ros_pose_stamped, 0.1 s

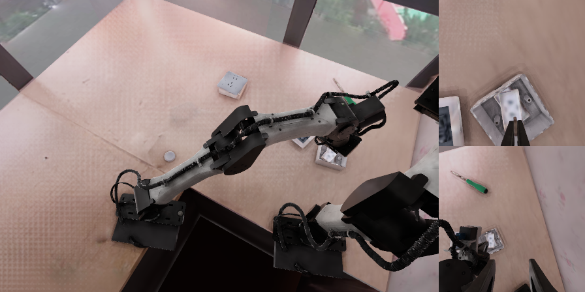R 243 -405 300, 36 -27 -89, -59 -81 1, 37. L 267 -308 70, 20 -40 -89, -67 -72 17, 4. Camera -114 6 733, 44 7 -90, 15 -99 0
right_pose: {position: {x: 0.2429, y: -0.4053, z: 0.2999}, orientation: {x: 0.925, y: -0.299, z: 0.222, w: 0.077}}
right_gripper: {position: 0.0366}
left_pose: {position: {x: 0.2669, y: -0.3075, z: 0.0697}, orientation: {x: 0.912, y: -0.341, z: 0.169, w: 0.156}}
left_gripper: {position: 0.0041}

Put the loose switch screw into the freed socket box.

right_gripper: {position: 0.0358}
left_pose: {position: {x: 0.2658, y: -0.3053, z: 0.0722}, orientation: {x: 0.912, y: -0.340, z: 0.168, w: 0.156}}
left_gripper: {position: 0.0000}
